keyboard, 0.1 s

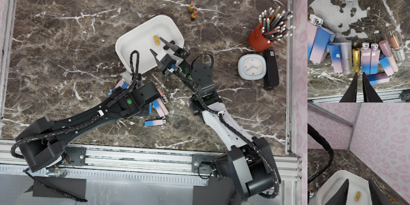R 15 786 254, -70 8 71, 65 -34 68, 43. L -56 954 72, 10 99 3, 99 -10 -6, 12. Camera 998, 0 100 10, 100 0 0

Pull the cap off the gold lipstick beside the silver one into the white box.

L> d1 r1
